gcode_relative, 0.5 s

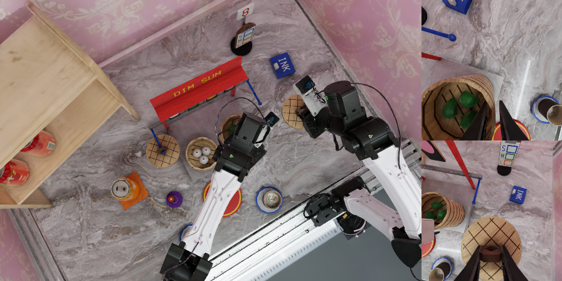R 275 -302 219, 56 7 -83, 13 -99 0, 30. L 281 -150 136, 13 -43 -90, -97 -25 -2, 19. Camera 186 39 1144, 15 -9 -98, -51 -86 0

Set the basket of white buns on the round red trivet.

T1 G91 G1 X0.0 Y0.0 Z0.0 A0.0 B0.0 C0.0 S15.9
T2 G91 G1 X6.1 Y62.9 Z55.9 A8.3 B-1.1 C-15.3 S19.7
